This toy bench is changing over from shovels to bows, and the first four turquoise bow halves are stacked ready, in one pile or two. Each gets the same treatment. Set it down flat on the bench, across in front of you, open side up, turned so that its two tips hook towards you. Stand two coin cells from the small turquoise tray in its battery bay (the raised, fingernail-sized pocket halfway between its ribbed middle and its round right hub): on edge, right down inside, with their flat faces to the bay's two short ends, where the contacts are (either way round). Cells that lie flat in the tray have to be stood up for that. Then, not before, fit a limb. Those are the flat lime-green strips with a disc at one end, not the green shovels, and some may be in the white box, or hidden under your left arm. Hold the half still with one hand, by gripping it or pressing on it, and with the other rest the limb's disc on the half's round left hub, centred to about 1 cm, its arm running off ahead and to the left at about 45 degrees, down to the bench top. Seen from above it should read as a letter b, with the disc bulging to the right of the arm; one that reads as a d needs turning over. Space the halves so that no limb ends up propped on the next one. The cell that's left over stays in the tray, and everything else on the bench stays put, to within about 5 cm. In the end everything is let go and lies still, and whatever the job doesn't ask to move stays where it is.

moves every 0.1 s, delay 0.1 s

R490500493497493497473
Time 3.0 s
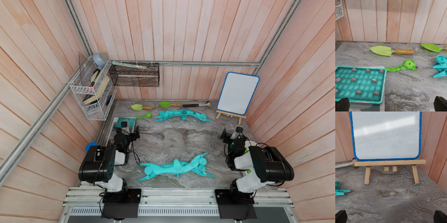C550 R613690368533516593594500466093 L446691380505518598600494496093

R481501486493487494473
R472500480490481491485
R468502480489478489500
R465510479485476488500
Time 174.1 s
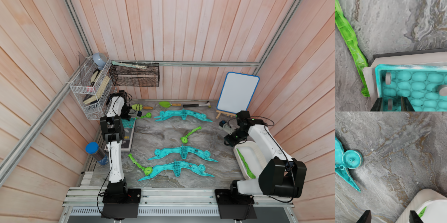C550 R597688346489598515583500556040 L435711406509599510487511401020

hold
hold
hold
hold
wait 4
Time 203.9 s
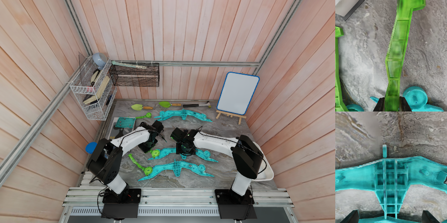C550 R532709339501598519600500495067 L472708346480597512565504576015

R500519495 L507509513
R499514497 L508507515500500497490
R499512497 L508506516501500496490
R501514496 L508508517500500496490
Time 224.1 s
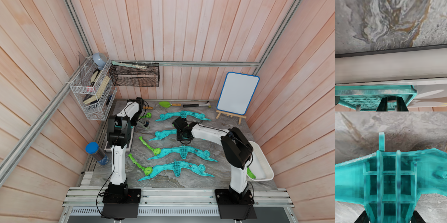C550 R533710367500592539600500499043 L436711393458590506487501401010

R503511497
R504510497
R504510497
R505510497498500498490
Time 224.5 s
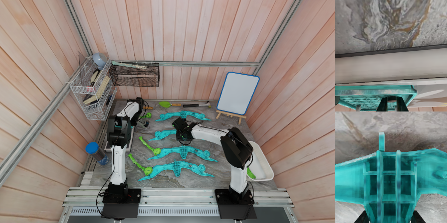C550 R532710367500592540600501499043 L436711393458590506487501401010

R505510497498500498490
R504509497498500498490
R503508498
R502506499
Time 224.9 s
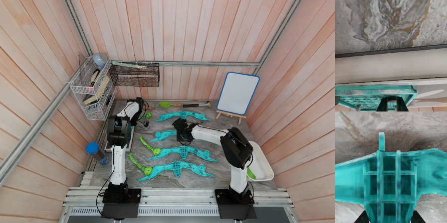C550 R533711367500592539600500499043 L436711393458590506487501401010

R502506499
R502505499
R502503499
hold
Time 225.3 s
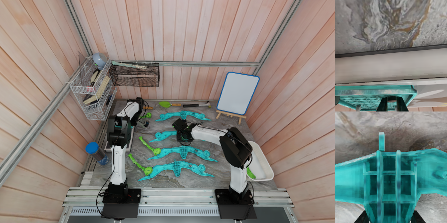C550 R533712366501592538600499499043 L436711393458590506487501401010

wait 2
R500507500499500500490 L501496500
R500514500497500500490 L501491500
R500518500497500500490 L503476501
R499518499497500500490 L504462501
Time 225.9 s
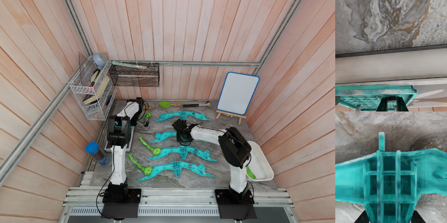C550 R533716366502593537600498499043 L437711393460591506487501401010

R498513499 L503455500
R497509500 L497461498500500505500
R498509499 L493473494498500506500
R499508499 L492480493498500507500
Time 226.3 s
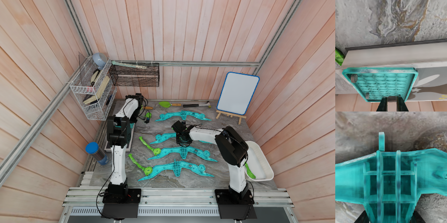C550 R533719366502593537600499498043 L439704394464593506487501401010

R499507498 L492481496500500507500
R500506497497499500515 L492482499501500507500
R501505497497499500515 L492482500501500507500
R502505496497499500514 L493483500502500506500
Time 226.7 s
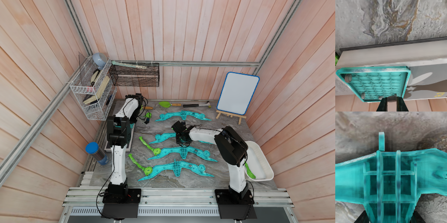C550 R532719367501593537600499498050 L439703393464593504487500401010

R501504497497499500500 L493487500501500506500
R501503496497499500500 L494491499501500505500
R500503497 L496492500501500503500
R500502497 L498494501
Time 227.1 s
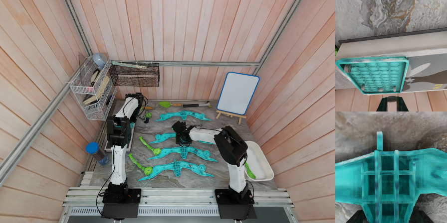C550 R533720367501593537600499498057 L438701392460591504487499401010

R500502497 L499495502
R500498497 L516497500501501494500
R500493497 L531499499499501488500
R500490498 L539500497498501485500
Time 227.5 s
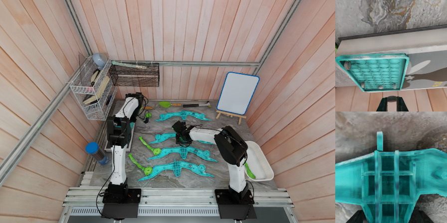C550 R533720367501593536600500499057 L439700393460592505486499401010

R500486498 L546503496497502481500
R499482499 L549509492495501480500
R498479501 L545511491494501480500
R497465503 L547512492494501480500
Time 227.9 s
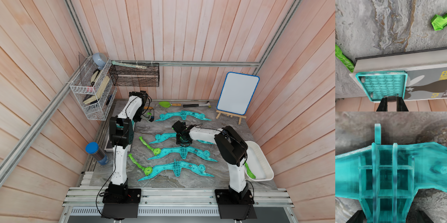C550 R534720365502595531600498499057 L452698392475597505484501401010

R496450505504501502500 L549513492493501479500
R495442508505501503500 L547514493493501480500
R509447504506500504473 L548515493492501480500
R525459498505499504473 L547516492492501480500
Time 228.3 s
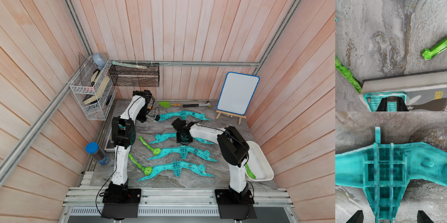C550 R533711365502595531600498500045 L465698390490599503482501402010

R539472491503498503485 L548516492492501479500
R531481494503498502500 L537514493493501483500
R528482495504497502500 L538514495493501483500
R527481496505496503500 L540514496493501483500
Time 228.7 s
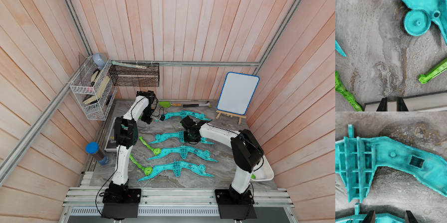C550 R545707361502596529600498500031 L475699388503600499480500402010

R534480493505496504500 L546514495493501481500
R524479499506497504500 L537513494493501484500
R524480500506496505500 L539512494494501483500
R526482498506495504500 L540512497494501482500
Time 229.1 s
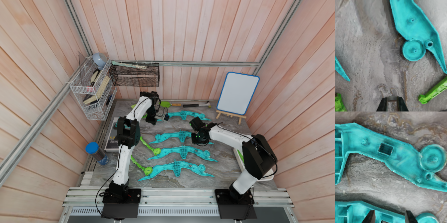C550 R556705357501596528600498502031 L485700386515599495478499402010

R534483493505495504500 L546513497494501480500
R525482499506497503500 L539513498495501483500
R524482499506496503500 L541512498495501483500
R527485496504495503500 L542511498495501481500
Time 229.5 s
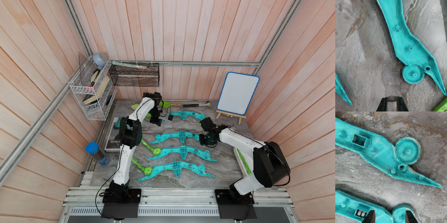C550 R567703354499596528600500504031 L495701385527596492477498403010

R536486491503494503500 L547512497494502480500
R527485495504496502500 L539512498494502483500
R525485494505494502500 L540512498494502482500
R527487492504493502500 L542510499495501481500
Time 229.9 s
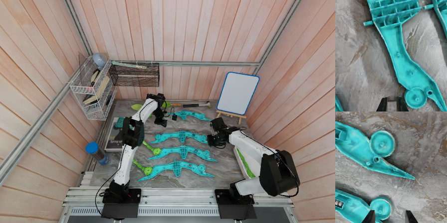C550 R578701351497596528600502506031 L505702383538592488475498403010

R536487489503493502500 L546508499495501479500
R527487493504495501500 L539508498495501482500
R524488492504493501500 L540510497494502482500
R526490490503492501500 L541511497493502481500
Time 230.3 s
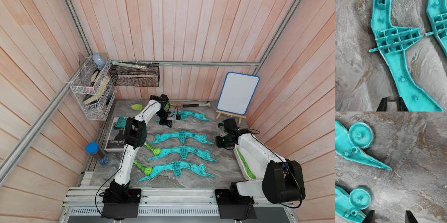C550 R589699348494596528600503509031 L516702382551585485473499404010

R535489488503493501500 L546511497493502479500
R527489492503494501500 L538509498495501482500
R524489491503492501500 L540505498495501481500
R526489491503492501500 L541505498495502480500
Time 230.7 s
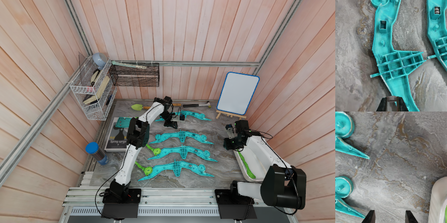C550 R599698344493596526599505510031 L525703381559578482472499404010

R534487490503492501500 L545507497494502479500
R525486494505493500500 L537510496494502483500
R524484496505492500500 L538510496493502482500
R527482497506491500500 L539509496493502481500
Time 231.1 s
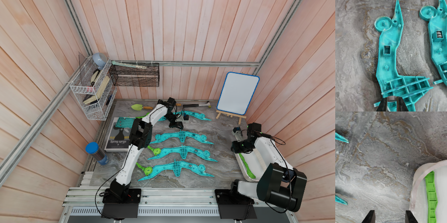C550 R610699338490597523599507513031 L537703379570569479471500404010

R534481497506492500500 L541510496493503480500
R527485498505493500500 L534510495494503483500
R520488499504492500500 L526514495494503486500
R517488499504492500500 L518516497495502488500
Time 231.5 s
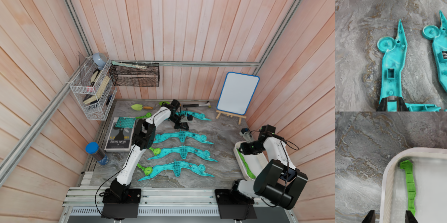C550 R621696335489596524599507516031 L546703378577559476469501405010

R517487500504493500500 L514519499495502489500
R517487501504495500500 L511522498495502491500
R512488502504495500500 L511520497496502492500
R509489503504496500500 L510518495496502493500
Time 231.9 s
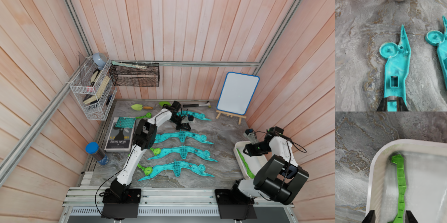C550 R626696334487596524598508519031 L548706379579556476470501405010

R508490503504497499500 L509516495497503493500
R508489503504497499500 L508515496497503493500
R509489503504498499500 L507516496496503493500
R510489503504498499500 L507517495496503493500
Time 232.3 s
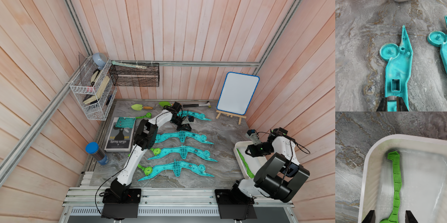C550 R629695333486596524597509522031 L550708379581554476470502405010

R507490504504499499500 L506516495496503494500
R503490505503499499500 L505514494496503494500
R501490505503499499500 L505512494496503495500
R501490506503499499500 L504511494496502495500
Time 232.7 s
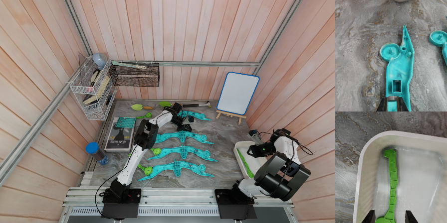C550 R630695332486596524597509522031 L551709379581553476470502405010

R501491506504499499500 L504512494496502495500
R501491506504499499500 L504512494496502495500
R500492505503500499500 L503509496497502496500
R500494504 L502505497498502497500
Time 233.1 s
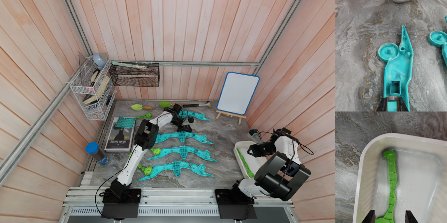C550 R631694333486596525597508523031 L551711378582551474469500405010

R500495502 L501501498
R500497500
R500497500 L500498500
R500498500
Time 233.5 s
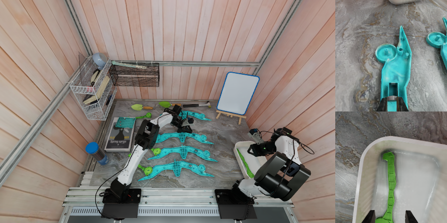C550 R631693333487596526597507523031 L552712377583549472468499405010

hold
hold
hold
R498513500 L504501498
R497526500500499500500 L509503496
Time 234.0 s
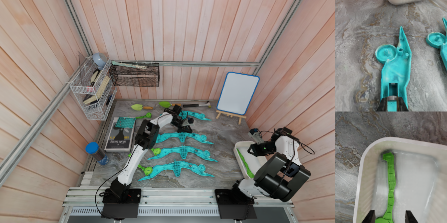C550 R631693333487596526597507522031 L552712377583549472468499405010

R496537499 L513505494501501500500
R496541499 L515506493
R499531502 L510506496
R501529503 L504508499
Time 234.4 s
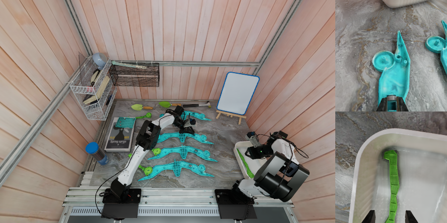C550 R629701332486596526597508523031 L556711374583548470466501406010

R501527503 L500510502499498502500
R499529501 L498511502498498502500
R498523500 L498509503499498502500
R498521500 L498509503499498502500
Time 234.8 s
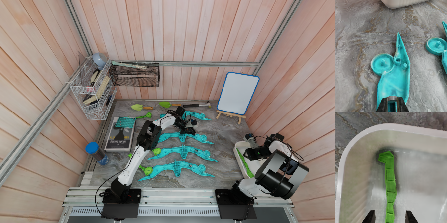C550 R630707333487595527597506523031 L557712374583547470465501406010

R498519500 L498508503
R496521498 L497508503499498502500
R496521498498499502500 L497509502499498502500
R496520497498499502500 L497509502499498502500
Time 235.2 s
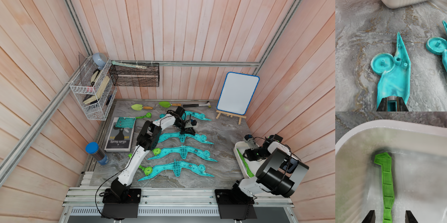C550 R631710333488595528597506523031 L557713374583547470465502406010

R496519498 L497509502499498502500
R495518497 L498507503
R495515497 L498506503
R495513496 L498506503499498502500
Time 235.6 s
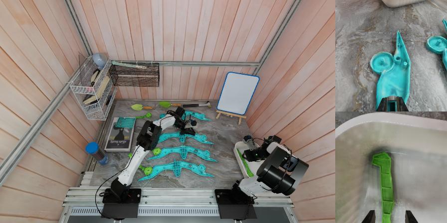C550 R631713334488595528597506523031 L557713374583547470465502406010

R495512496498499502500 L498506503498498502500
R494512496497499502500 L498506502
R494512495497499502500 L499505502
R494512495497499502500 L499502502
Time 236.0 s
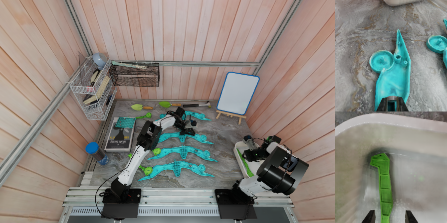C550 R631713334488595528597505523031 L557715373583548470466500406010

R495509495498500502500
R497505497
hold
hold
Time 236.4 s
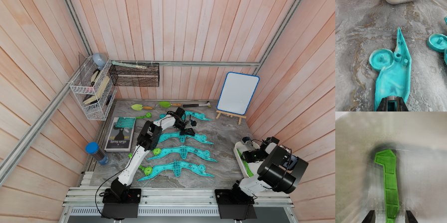C550 R630715333486596526597507523031 L557715374582548470467499406010

hold
hold
hold
hold
hold
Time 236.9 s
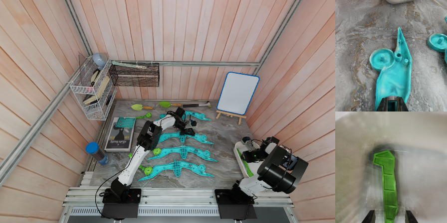C550 R630715333487596527597507523031 L557715374582548471467500406010

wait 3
R500503500
R500506500 L499499501
R500506500 L499499501
R501507500 L499500502
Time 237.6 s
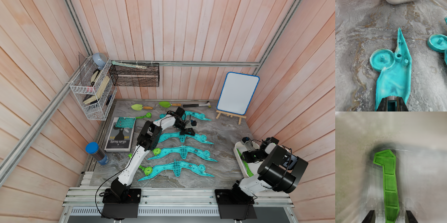C550 R629716333486596526597508523031 L557715374582548471467499406010

R502507501 L499501502
R502506502 L499501502
R502506502 L498501501
R503505503 L498501501
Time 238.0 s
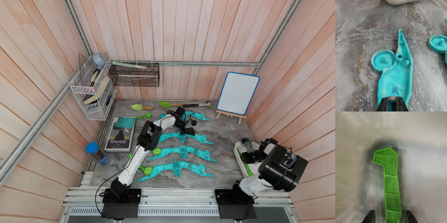C550 R629719332486596526597508523031 L557714374582548471467499406010

R502504502 L498501501
R501503501 L498501502
R501503500 L499501502
R501503499 L499501501
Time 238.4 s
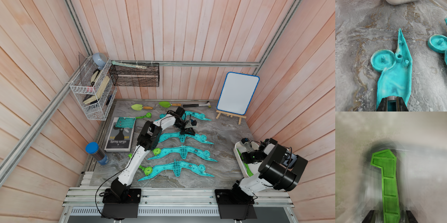C550 R629719333486595527597508523031 L557715374582549470467499406010

R501503499
R501503499
R501503499
R500503499
R500503498
R500503498
R500503498
R500503498
R500503498
R500503498498500500470 L500501499
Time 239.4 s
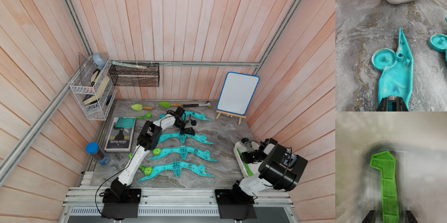C550 R629719333486595527597507523030 L557715375582549471467499406010

R500503498498500500470 L500502499
R499502496498500500484
R499502496498500500484
R499502496498500500484
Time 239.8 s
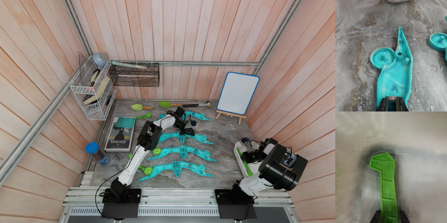C550 R630719334487595528597507523017 L556716374582549470467499406010

R499502496
R499502496
R499502496
R499502496
R499502496
R499502496
R499502496
R499502497
R499502497
R499502497
R498502497
R499502497
R499502497
R499502497
R498502497
R498502497
R499502497 L500499500500500500512
R499502497 L500499500500500500512
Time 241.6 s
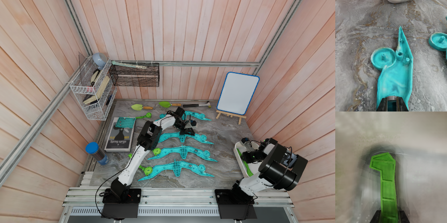C550 R630719334487595528597506523017 L557716374582549471467499406013

R498502497 L500499500500500500508
R498502497
R499502497
R498502497
